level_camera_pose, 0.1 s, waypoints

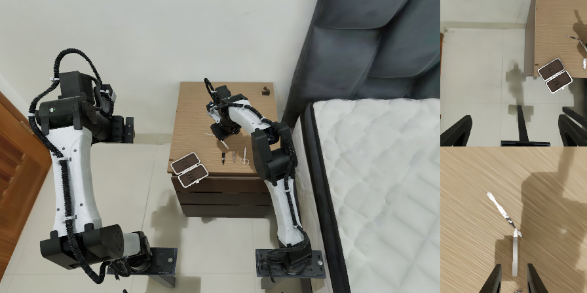R 6 847 617, -15 97 21, 81 0 58, 27. L -293 582 432, -1 88 47, 100 0 1, 94. Camera 1374, 0 83 56, 100 0 0
R502712404485597521581500558027 L427646358499588547600500501094

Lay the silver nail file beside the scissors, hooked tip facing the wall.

R502718405485597522582500558028 L427645358
